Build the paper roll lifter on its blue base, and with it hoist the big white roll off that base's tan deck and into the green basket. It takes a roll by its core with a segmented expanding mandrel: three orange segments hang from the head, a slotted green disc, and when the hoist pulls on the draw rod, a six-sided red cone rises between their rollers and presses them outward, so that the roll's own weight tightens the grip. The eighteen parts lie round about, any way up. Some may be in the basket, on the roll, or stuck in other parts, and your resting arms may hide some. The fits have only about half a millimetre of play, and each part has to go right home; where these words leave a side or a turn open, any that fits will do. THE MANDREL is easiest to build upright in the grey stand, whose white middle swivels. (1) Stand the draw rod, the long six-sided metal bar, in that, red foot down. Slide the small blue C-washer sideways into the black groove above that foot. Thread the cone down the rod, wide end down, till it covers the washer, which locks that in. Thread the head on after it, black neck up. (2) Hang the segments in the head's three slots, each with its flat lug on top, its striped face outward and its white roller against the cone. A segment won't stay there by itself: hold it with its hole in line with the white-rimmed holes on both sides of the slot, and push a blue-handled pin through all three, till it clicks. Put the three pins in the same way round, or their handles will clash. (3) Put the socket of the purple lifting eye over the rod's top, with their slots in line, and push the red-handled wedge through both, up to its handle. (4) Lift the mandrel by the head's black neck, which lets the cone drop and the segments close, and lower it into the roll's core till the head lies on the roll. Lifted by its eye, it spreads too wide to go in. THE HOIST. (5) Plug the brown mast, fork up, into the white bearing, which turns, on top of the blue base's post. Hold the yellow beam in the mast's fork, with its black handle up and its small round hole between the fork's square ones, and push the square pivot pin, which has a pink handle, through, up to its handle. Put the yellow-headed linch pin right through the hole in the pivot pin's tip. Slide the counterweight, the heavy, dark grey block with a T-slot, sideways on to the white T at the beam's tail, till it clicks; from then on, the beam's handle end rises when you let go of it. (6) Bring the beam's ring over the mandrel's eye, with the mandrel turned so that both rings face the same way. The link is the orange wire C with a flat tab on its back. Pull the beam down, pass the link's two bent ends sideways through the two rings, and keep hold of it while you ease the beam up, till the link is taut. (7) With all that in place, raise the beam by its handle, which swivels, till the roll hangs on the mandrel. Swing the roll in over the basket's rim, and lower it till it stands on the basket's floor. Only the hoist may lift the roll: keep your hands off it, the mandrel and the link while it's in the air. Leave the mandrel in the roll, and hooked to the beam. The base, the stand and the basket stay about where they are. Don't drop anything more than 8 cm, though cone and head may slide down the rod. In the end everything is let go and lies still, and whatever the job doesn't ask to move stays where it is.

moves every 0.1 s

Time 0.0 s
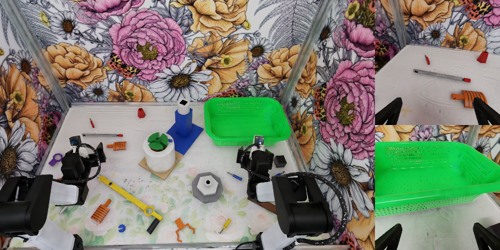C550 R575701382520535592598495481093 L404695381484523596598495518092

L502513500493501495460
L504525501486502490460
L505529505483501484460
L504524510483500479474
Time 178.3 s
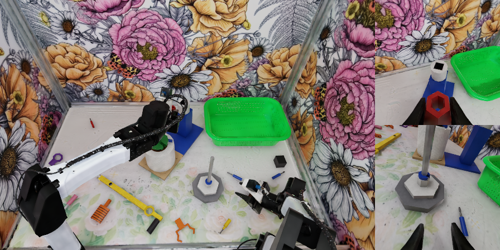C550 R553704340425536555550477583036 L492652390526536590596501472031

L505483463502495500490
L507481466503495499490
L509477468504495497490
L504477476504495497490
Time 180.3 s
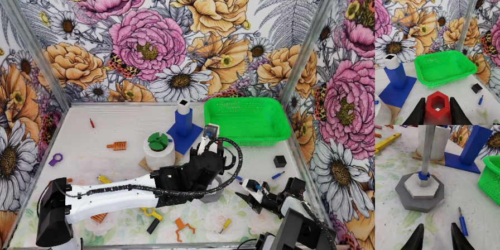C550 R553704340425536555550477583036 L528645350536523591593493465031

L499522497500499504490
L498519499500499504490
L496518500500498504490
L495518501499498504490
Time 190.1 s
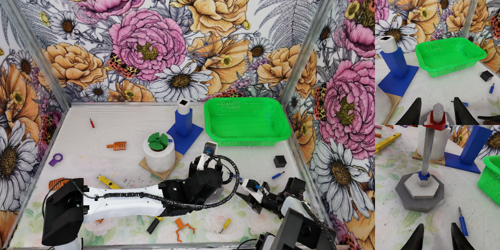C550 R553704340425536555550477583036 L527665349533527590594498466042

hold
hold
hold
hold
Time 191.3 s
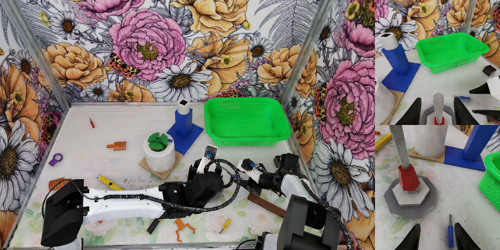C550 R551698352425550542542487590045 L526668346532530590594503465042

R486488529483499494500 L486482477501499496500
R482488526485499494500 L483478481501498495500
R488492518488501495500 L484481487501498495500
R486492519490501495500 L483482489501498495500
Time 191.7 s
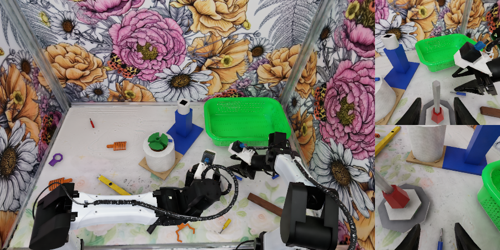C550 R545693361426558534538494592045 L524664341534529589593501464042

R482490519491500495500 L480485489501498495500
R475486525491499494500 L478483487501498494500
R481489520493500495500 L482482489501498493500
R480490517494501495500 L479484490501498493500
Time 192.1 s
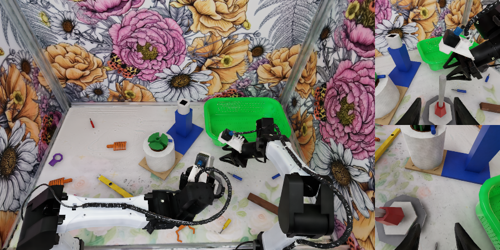C550 R538689368427563528534497594045 L520663338535528589593500463042

R477490516493501494500 L474489491501498495500
R470486520494500494500 L469492490501498496500
R478489517495501495500 L476489492501498495500
R478491513495502495500 L477490493501497495500
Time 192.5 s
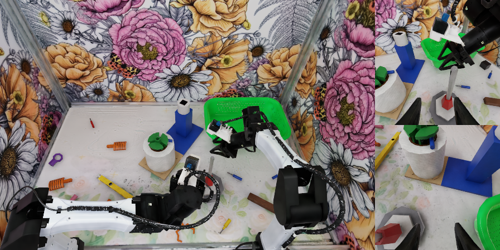C550 R528684373429567523531499595045 L513663336535528589593500463042

R475491512495502495500 L476494494501497495500
R466487515496501494500 L471499493501497496500
R473490512497501495500 L477495494501498496500
R474490510497502495500 L481493495501498495500
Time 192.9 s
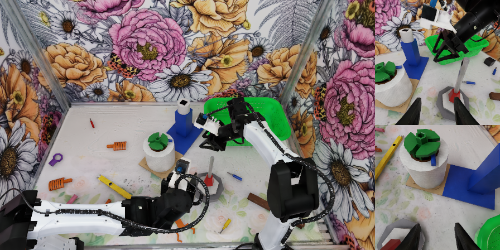C550 R518680376431570519528501596045 L506665335535529589593501463042

R473491509497503495500 L484495496501498496500
R465487512498502495500 L482501495500498498500
R472490508499502496500 L486499496500498498500
R472490506499502497500 L490495497501498497500
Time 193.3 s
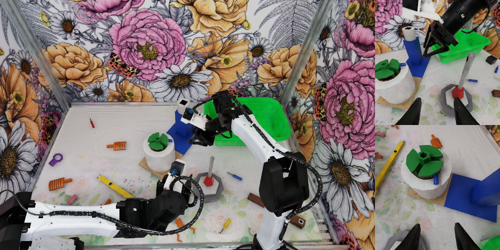C550 R508677378433572517526501597045 L503667334534529589593502463042

R472489505500502498500 L493493497501498496500
R464485507501501499500 L493494497501498497500
R467487505 L494492497501498496500
R467485505503500501500 L494492498501498496500
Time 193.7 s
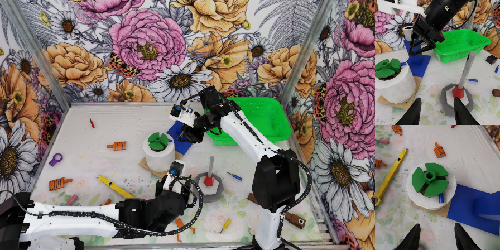C550 R497673378433572516524501597045 L502667334534529589593502464042

R471485506504500502500 L495493498501498496500
R471484508505500503500 L497495500500498497500
R472484508505499504500
R476486509505500504500
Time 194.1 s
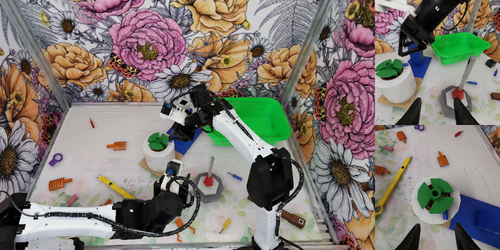C550 R489669378431570515521500598045 L501665334534527590594499465042

R484494508504501502500
R489500506503501501500
R492503505502501500500
R493505505
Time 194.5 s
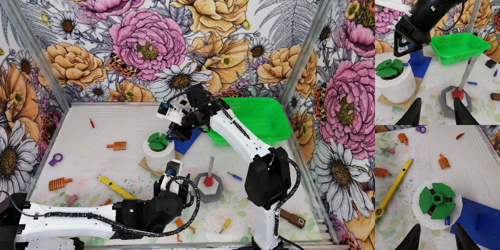C550 R487669377430570514520501598045 L501665334534527590594498466042

R494507504501501500500
R494509503
R494510503500501499500
R494509503
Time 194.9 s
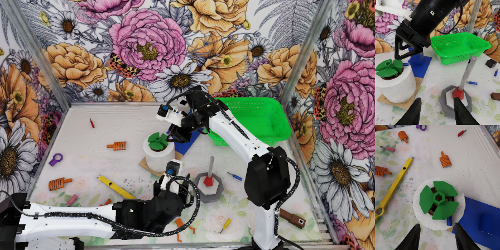C550 R487672377431571513520502598045 L501665334533527590594499466042

R494505504
R495502505
R495502505
R495502505
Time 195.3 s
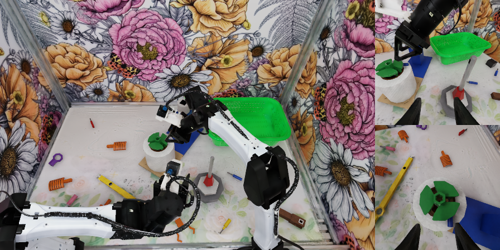C550 R486673377431571513520502598045 L501665334533528590594499466042

R496501505
R497501504
R499500503
hold
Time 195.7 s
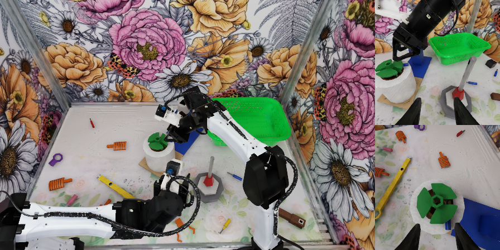C550 R485673378431571514521501598045 L501665334534527590594499466042

hold
hold
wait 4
R493503505502500501500
R486506510503501502500
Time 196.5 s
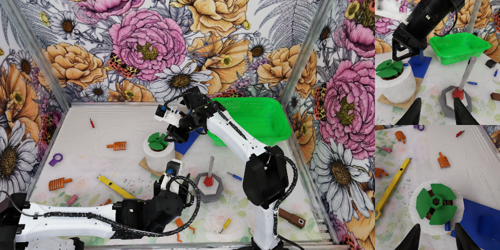C550 R484673378431570515521500598045 L501665334534527590594498466042

R486506510503501502500
R486510507
R488510505501501500500
R489509504
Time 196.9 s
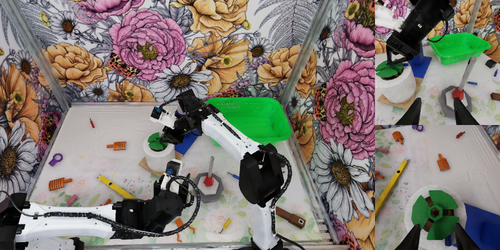C550 R480677379430570515521499598045 L501665334534527590594498466042

R491507504500500500500
R493505503
R494504503
R494503503500500500500
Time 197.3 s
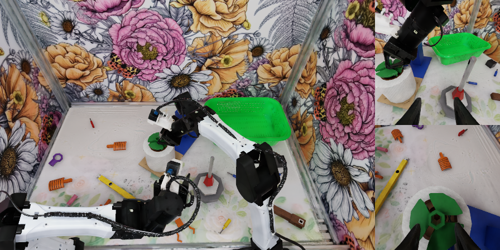C550 R478680379431571515521500598045 L501665334534527590594499466042

R494504502
R494505502
R495502502
R496498502
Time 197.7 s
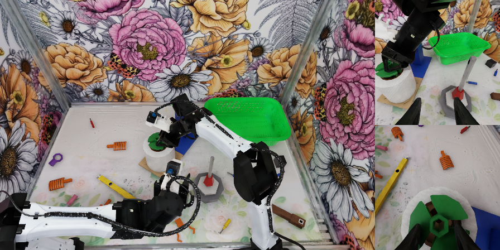C550 R476682379431571513520501598045 L501665334534528590594499465042

R497498502
R499498502
R500499502
R500499502
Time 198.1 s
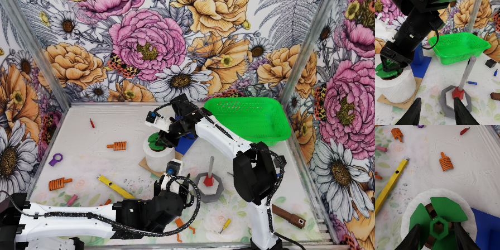C550 R476682379431571514521501598045 L501665334534528590594499465042

R500499502
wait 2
R500499501499500500460
R500499501499500500460
R500499501499500500476
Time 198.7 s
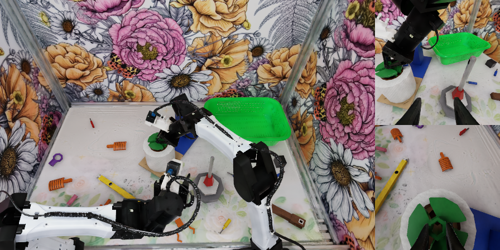C550 R476682380431571514521501598021 L501665334534528590594499465042

R500499500499500500479
R500499500499500500479
R500499500500500500479
hold
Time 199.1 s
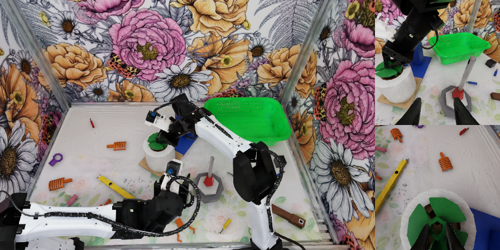C550 R476682380431571514521501598021 L501665334534528590594499465042

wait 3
L486504495500498505500
L472508490499496509500
L469507490499495510500
L460503486500495507500
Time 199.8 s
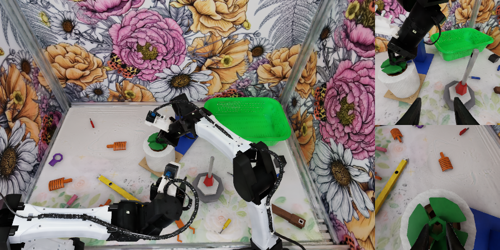C550 R476682380431571514521501598021 L498666331532531590594503466042

L454504483501495506500
L458505484501496505500
L460506485502496504500
L463507488502496503500
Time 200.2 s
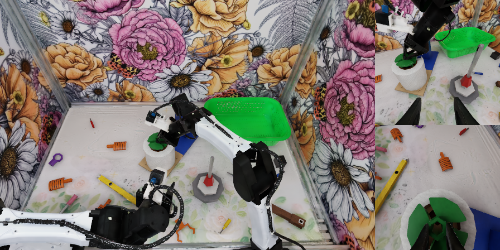C550 R476682380431571514521501598021 L489664325531531590594503466042

L465509487502497503500
L470507491502497502500
L473505493502497501500
L476506494502497501500
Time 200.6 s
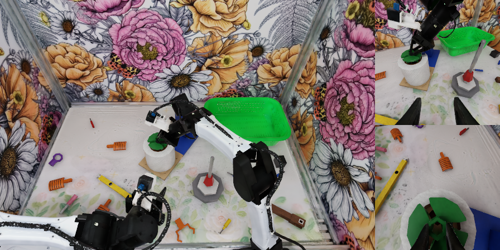C550 R476682380431571514521501598021 L483664322532530590594502466042

L478507494502498501500
L480507496502498501500
L481507497503498501500
L483506496502498500500
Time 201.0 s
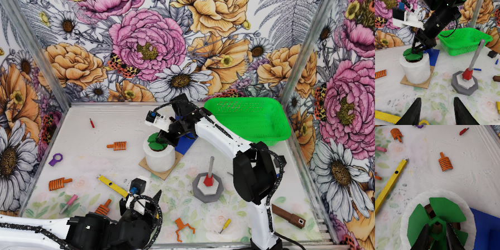C550 R476682380431571514521501598021 L480664319534529589593499464042

L484506495502499499500
L485505496
L486507499502498501500
L489507501502497502500
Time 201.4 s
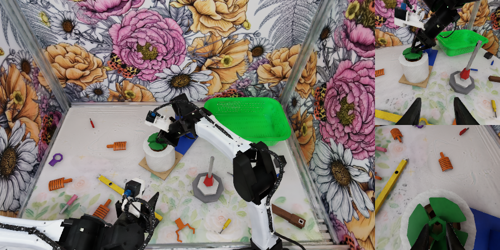C550 R476682380431571514521501598021 L479663317537528589593495463042

L490508502502497503500
L490508502503497504500
L490508502503497504500
L492506501502498503500
